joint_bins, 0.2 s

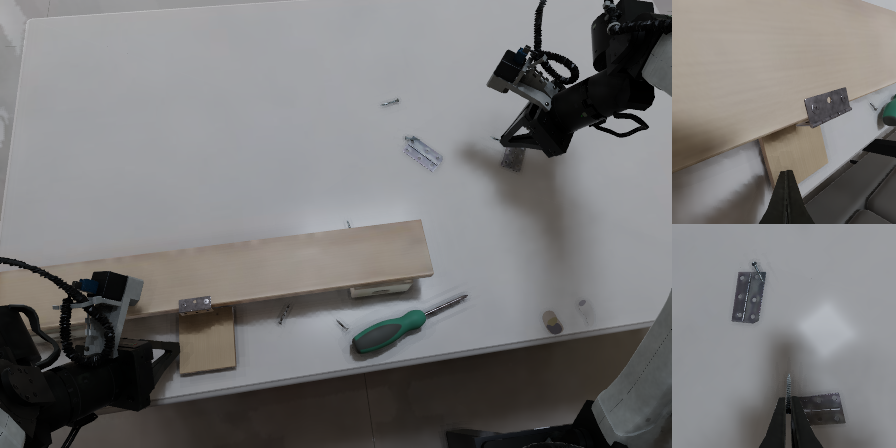R joints -14 127 100 -59 -28 -63, 445 -284 62, 17 43 -88, 78 -61 -15, 5. L joints 28 71 24 -40 41 35, 190 225 43, 35 -56 -75, -23 -83 51, 0. Camera 97 58 641, 37 -10 -92, -12 -99 5

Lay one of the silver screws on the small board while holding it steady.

134 115 113 135 128 142 0 127 130 126 132 128 127 0
